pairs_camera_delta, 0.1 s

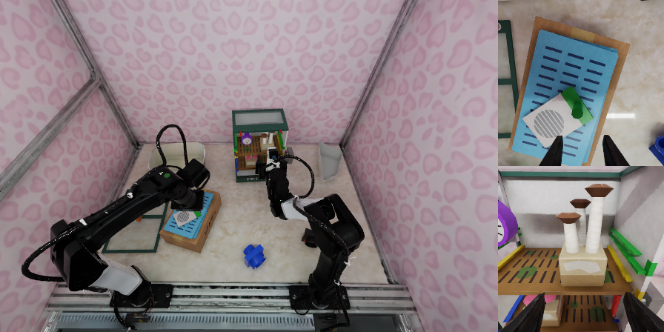R 83 -36 911, -7 -75 65, 100 -6 4, 77. L -200 142 798, 0 38 92, 100 1 0, 39. Camera 880, 0 -64 -77

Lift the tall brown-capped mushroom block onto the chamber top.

R: position x=-2 y=-15 z=-2 rotation rx=+1.1 ry=-1.3 rz=+0.1 grip=+1 | L: position x=-4 y=-5 z=+9 rotation rx=+2.1 ry=-1.2 rz=-0.7 grip=+1
